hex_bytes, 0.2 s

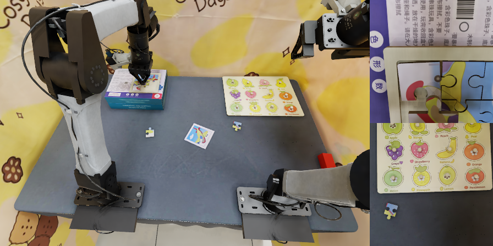R 298 246 345, 1 88 47, 100 0 -2, 92. L -163 444 485, -13 99 1, 4 0 100, 28. Camera 558, -1 84 54, 100 1 0

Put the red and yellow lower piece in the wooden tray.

8008008008008008000007E17EE827800800800D0A
